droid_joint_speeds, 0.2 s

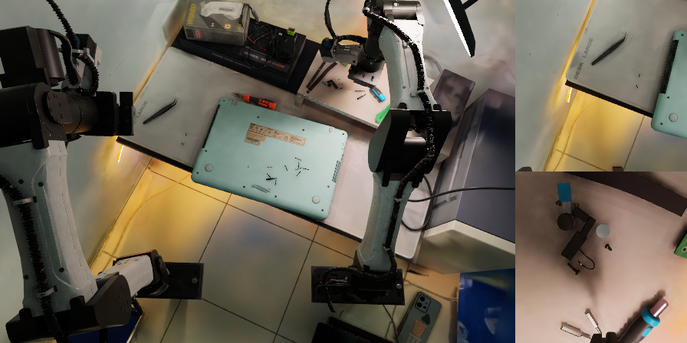R joints 0 135 130 -79 0 -69, 480 -234 107, 10 0 -100, 93 -36 9, 3. L joints 13 76 98 -85 6 12, 269 275 313, 46 0 -89, 0 -100 0, 94. Camera -15 10 892, 31 0 -95, 3 -100 1

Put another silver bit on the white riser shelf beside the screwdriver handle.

[0.00, 0.00, -0.13, 0.10, 0.00, -0.01, 1.00, 0.00, 0.00, 0.00, 0.00, 0.00, 0.00, 0.00]
